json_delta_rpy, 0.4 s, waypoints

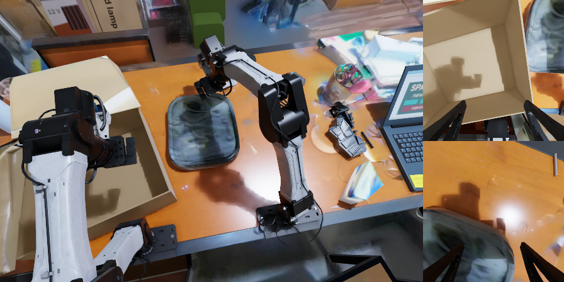R 480 -72 71, 31 10 -95, 32 -95 0, 95. L 195 240 228, 22 2 -98, 0 -100 -2, 94. Camera -60 32 783, 42 -8 -90, -18 -98 0

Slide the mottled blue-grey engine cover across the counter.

{"right": {"position": {"x": 8.5, "y": 2.3, "z": 1.2}, "rotation": {"roll": -0.7, "pitch": -2.3, "yaw": -1.0}}, "left": {"position": {"x": -4.6, "y": -3.2, "z": -0.9}, "rotation": {"roll": -1.1, "pitch": -0.7, "yaw": -0.4}, "grip": 1.00}}
